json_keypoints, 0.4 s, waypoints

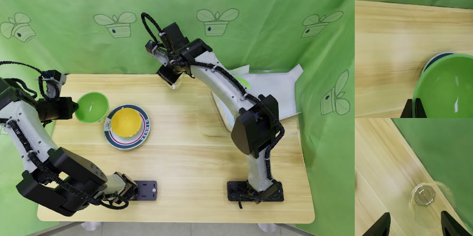R 421 91 152, 30 34 -89, 82 -57 6, 58. L 272 402 179, 44 -21 -87, -6 -98 21, 4. Camera 21 44 830, 31 1 -95, 1 -100 -1
{"right": {"points": [385.0, 49.9, 259.0, 389.2, 113.0, 149.8, 453.3, 69.0, 154.7]}, "left": {"points": [219.2, 427.2, 283.9, 271.4, 390.1, 181.8, 272.8, 413.8, 176.7]}}

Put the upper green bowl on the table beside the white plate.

{"right": {"points": [392.4, 62.7, 246.8, 390.2, 113.2, 131.3, 452.5, 68.3, 136.2]}, "left": {"points": [184.6, 517.4, 226.8, 239.3, 474.5, 128.4, 241.2, 493.7, 123.2]}}
